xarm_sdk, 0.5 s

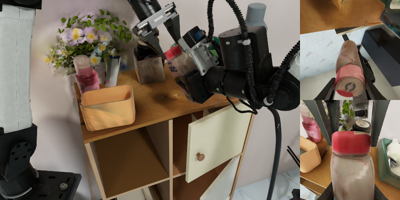R 265 -8 121, 71 62 -33, 69 -70 20, 47. L 285 31 179, -24 -51 -83, 49 -80 35, 45. Camera -243 2 428, 79 13 -60, 12 -99 -6
right.set_servo_cartesian([264.6, -7.6, 120.6, 149.1, -67.4, 73.7])
right.set_gripper_position(422)
left.set_servo_cartesian([284.6, 30.8, 178.9, 157.2, 26.3, 21.2])
left.set_gripper_position(405)

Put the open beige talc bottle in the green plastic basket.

right.set_servo_cartesian([268.3, -17.5, 114.7, 114.4, -61.3, 83.2])
right.set_gripper_position(14)
left.set_servo_cartesian([290.8, 24.1, 173.6, 174.1, 32.4, 50.8])
left.set_gripper_position(0)
